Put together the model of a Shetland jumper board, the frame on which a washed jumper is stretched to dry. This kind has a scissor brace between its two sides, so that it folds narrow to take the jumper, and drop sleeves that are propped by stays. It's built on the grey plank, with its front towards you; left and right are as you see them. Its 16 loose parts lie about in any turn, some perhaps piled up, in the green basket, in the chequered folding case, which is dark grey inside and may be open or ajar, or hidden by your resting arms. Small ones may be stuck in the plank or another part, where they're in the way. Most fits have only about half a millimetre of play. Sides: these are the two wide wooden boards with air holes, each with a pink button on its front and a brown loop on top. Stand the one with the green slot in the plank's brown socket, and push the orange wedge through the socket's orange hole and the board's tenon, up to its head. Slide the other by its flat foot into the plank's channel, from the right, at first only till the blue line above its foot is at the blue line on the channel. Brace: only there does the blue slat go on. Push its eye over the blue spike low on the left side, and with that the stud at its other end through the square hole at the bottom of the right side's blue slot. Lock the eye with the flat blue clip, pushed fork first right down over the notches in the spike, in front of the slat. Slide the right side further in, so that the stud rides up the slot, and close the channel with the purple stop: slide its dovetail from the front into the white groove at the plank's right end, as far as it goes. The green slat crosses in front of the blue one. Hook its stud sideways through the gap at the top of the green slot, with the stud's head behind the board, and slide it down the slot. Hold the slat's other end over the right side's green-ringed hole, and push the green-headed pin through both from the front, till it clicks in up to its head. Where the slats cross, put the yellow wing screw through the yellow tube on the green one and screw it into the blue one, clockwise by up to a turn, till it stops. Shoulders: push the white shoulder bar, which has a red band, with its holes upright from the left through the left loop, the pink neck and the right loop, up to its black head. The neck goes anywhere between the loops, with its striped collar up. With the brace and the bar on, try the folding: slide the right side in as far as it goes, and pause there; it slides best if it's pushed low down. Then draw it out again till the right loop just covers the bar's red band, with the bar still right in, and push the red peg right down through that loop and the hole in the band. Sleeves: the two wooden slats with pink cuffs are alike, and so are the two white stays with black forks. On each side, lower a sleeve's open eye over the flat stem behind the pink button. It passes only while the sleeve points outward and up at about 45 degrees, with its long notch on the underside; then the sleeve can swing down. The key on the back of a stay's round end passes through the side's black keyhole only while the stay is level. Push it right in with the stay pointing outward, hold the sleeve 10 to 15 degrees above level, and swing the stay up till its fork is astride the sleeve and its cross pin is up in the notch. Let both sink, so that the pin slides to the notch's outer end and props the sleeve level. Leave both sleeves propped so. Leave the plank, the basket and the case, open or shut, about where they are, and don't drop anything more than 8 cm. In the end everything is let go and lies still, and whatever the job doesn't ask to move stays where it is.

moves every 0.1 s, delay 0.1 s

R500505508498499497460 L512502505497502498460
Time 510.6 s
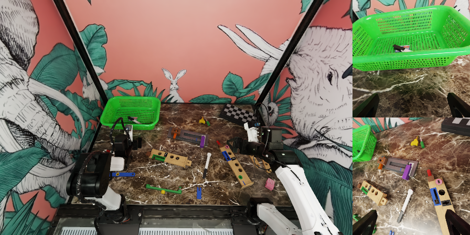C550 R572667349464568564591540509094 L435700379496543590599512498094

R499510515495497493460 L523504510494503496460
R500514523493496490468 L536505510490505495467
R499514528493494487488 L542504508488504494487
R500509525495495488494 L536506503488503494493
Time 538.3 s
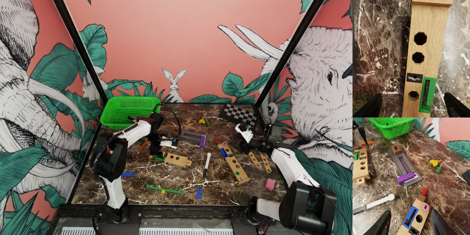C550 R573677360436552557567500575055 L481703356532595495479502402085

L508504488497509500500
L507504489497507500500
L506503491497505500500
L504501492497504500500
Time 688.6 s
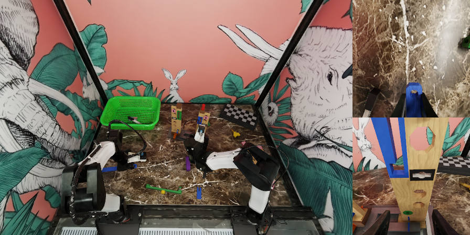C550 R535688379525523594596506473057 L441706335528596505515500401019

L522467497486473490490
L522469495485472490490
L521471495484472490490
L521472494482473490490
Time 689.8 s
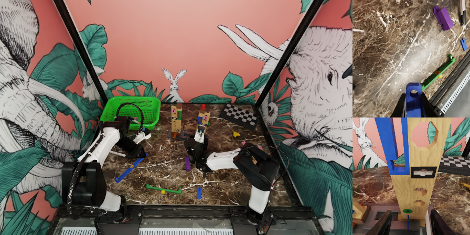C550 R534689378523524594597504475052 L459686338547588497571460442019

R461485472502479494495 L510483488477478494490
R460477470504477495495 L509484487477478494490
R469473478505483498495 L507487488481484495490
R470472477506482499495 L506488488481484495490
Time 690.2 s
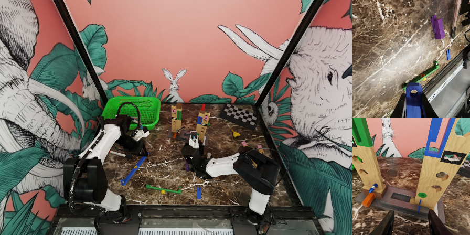C550 R524690370506526596600494495045 L462683338553584491578447466019

R470473474506481498495 L505489490480484495490
R474477477505484498495 L504489490483487496490
R471475473506482499500 L505491490482486496490
R469474471507481499500 L506491489481485495490
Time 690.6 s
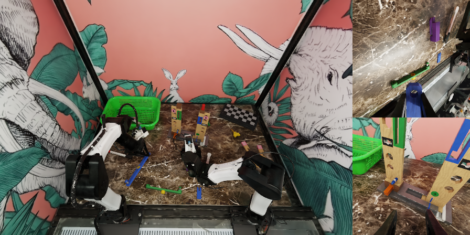C550 R516688363492524597599488512038 L465682337557581486579441484019

R475477474506484500500 L505492490483488495490
R472475472506482500500 L506495490482487495490
R472474469507481500500 L507498490480486494490
R476476473506483501500 L505497490482488495490
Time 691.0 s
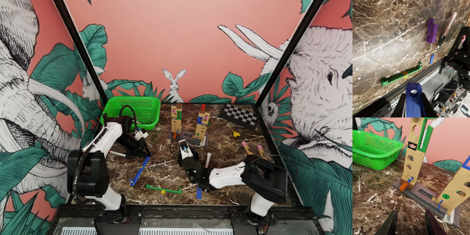C550 R509686355477522595595483527038 L467681337562577483578437501019

R474475469507482502500 L508503488480488494490
R474475466507480501500 L510507486479487493490
R478476470507483502500 L509507486481489493490
R478474466508482502500 L511509488481489492490
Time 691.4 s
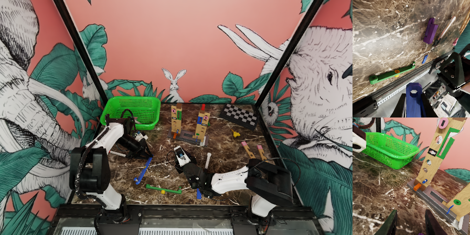C550 R503684346461521590587477543038 L469684336567570478574435520019

R478473464508481502500 L514511489481488491490
R482475468507483503500 L511509489483490493490
R481473465508482503500 L512510488481489492490
R482472462510481503500 L515509489481489491490
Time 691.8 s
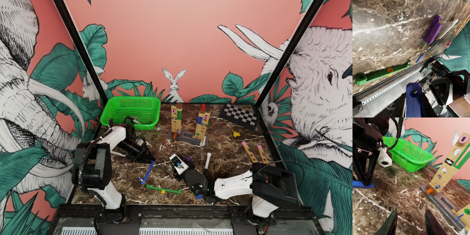C550 R497682337447519583578472556038 L472688334574562475567436537019

R485475467508484503500 L513507489483491493490
R486473464510482503500 L513505489482490493490
R487471464510482504500 L512501491482490493490
R489474469509485504500 L509500491484491494490
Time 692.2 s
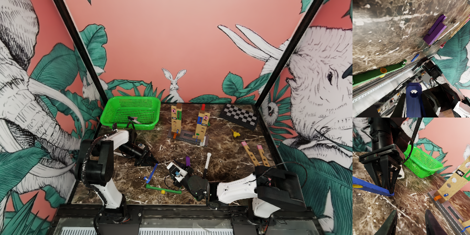C550 R493680328435516575567466566038 L476692332580554473560438551019

R489473469509485505500 L508498491483492495490
R490474473509487505500 L507495493485492496490
R492475474508487505500 L506494492485493497490
R490474477508488506500 L505494492485494497490
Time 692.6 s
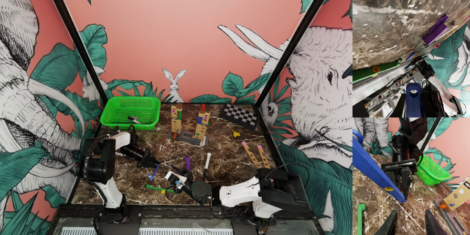C550 R491678320426513566557459571038 L479693331583548473554442562019

R491475480507490506500 L504494492486495498490
R491476482507491506500 L503494492487495498490
R492479484505492506500 L502494492489496498490
R492480489504494506500 L501494493490497498490
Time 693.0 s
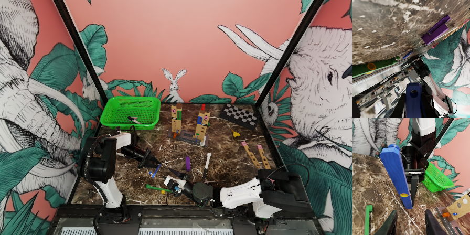C550 R488676316421509560551455574038 L480693331585545472550447568019

R491482493504495506500 L501494493490497498490
R489482495503495505500 L501494493490497499490
R487483497503496505500 L501493493491497499490
R489482497502497506500 L501493493492498499490
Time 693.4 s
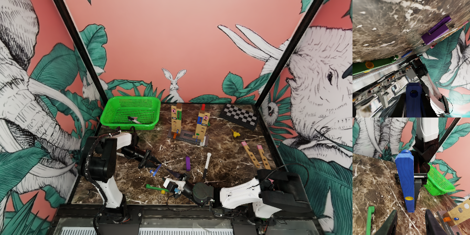C550 R487675315419508558548454574038 L481693331586544472549449571019

R491483497502497506500 L500493493493499499490
R493483497502498506500 L500494493494499499490
R494482498502498506500 L500494493494499498490
R494483498501498506500 L500494493494499499490
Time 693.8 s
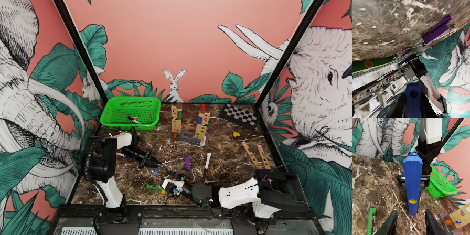C550 R486675314418508556547453575038 L481693331586543472548451572019

R494482498501498506500 L499495494495499499490
R495484499501499506500 L499497496497499500490
R497488499501500504500 L499498497
R499493499 L500499498
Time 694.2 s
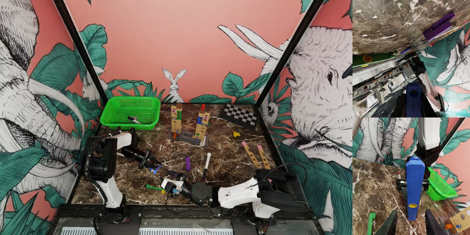C550 R484672314417504555547454575038 L481692330586541471547453575019

R500497500
hold
hold
hold
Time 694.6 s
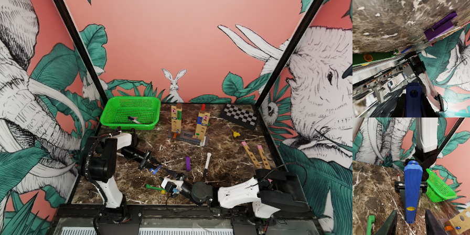C550 R484671314417503555548454575038 L481692329586541470547455575019

hold
hold
hold
hold
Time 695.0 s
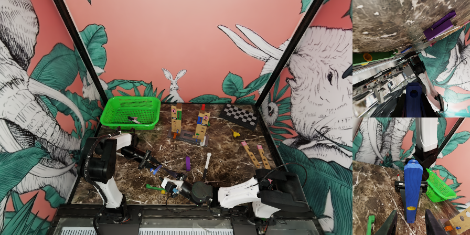C550 R484671314417503555548454575038 L481691329586541471547454575019

hold
R494498504499499502500
R489497506499498503500
R486498508499498503500
R489504505
R491509503
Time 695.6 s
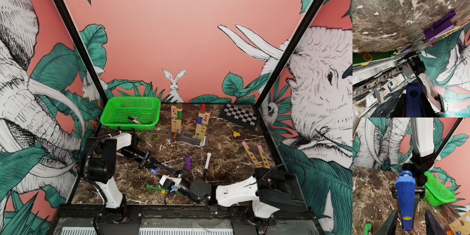C550 R481668316417500555550455575038 L481691330586541471547454575019

R491508503
R490507504
R490507505
R492508503
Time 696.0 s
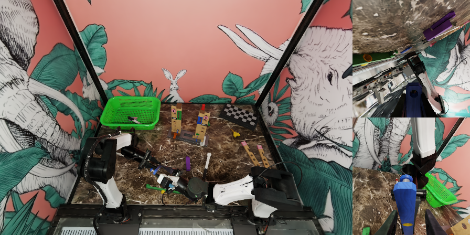C550 R479668317416500555549456575038 L481691330586541471547453575019

R493509503
R492510503
R493510502
R495510501
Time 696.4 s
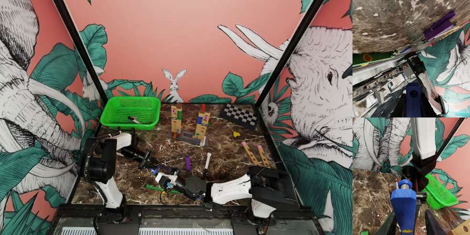C550 R477668318416499555549456575038 L481691330586541471547453575019

R497510500
R498510500
R498510500
R498510501
R498509501
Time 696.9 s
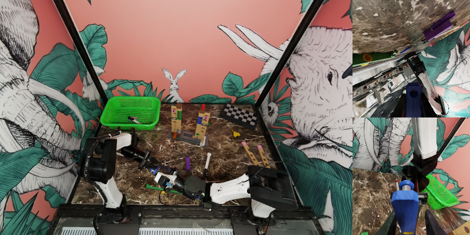C550 R477669318416500554549456575038 L481691330586541471547453575019

R499505500
hold
hold
hold
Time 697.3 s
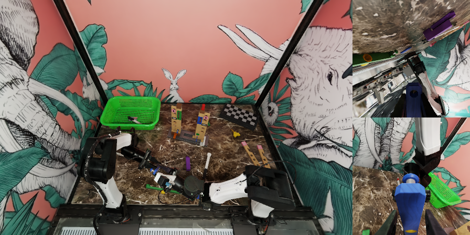C550 R476671319416502554548456576038 L481691330586541471547453575019

hold
hold
hold
R500500500500500500462
R500500500500500500462
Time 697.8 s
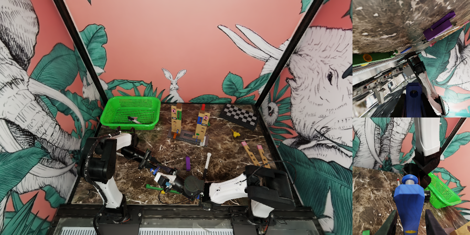C550 R476670319416501554548456576020 L481691330586541471547453575019

R500500500500500500481
R500500500500500500481
R500501500500500500481
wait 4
L500500500500501500514
L500500500500501500513
L500500500500500500512
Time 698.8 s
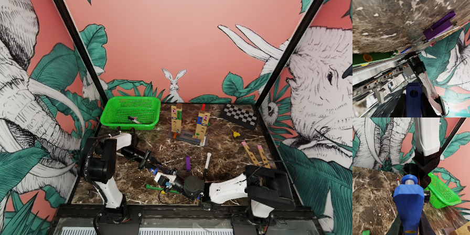C550 R476670319416501554548456576020 L481691330586541471547454575025

hold
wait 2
L491496503
L482492506
R502501506497502501490 L473488510501499501524
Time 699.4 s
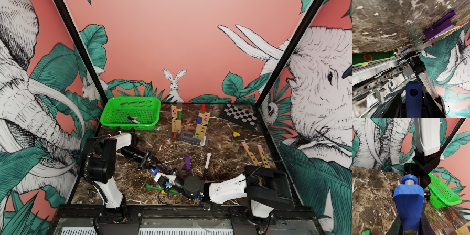C550 R476671319416501554548457576020 L480691330587541471547453575031

R504502512494505502490 L469487512501500501524
R506504521490508505490 L476488513506500502513
R508505528487511507490 L485489515510501501500
R510507533485514509490 L493488514516502500500
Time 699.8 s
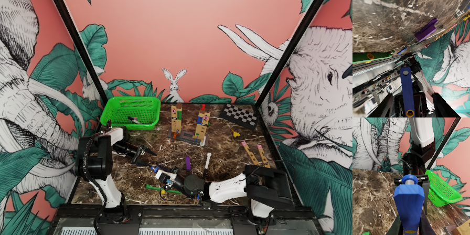C550 R477671321417501556552462577020 L472686336588542478544448574055

R511507536483516511490 L496485515521503500500
R513506536483517514490 L498483514525504499500
R515505537483518516490 L499482516528504498500
R517504536484518517490 L500486519529505498500
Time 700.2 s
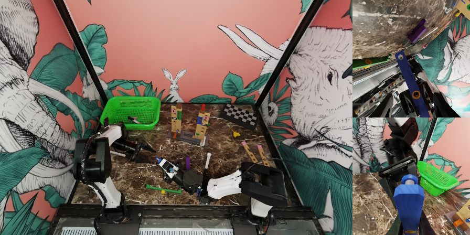C550 R481674331426504567565480573020 L471682339588545482545436563055

R518502535484518518490 L501489521530505498500
R519500534485518519490 L501493528531504499500
R519501533485518519490 L502495532532504500500
R520502533486519519490 L502497538532502500500
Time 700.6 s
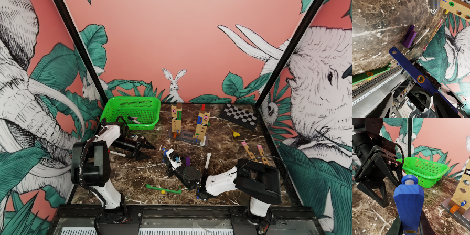C550 R486676341437505578578502563020 L471681342587548489547424544055

R521502532486520518490 L501499542532501501500
R523502532487520518490 L502497542531501501500
R524503531487520517490 L502495541530500501500
R526507531487521516490 L502492537526500501500
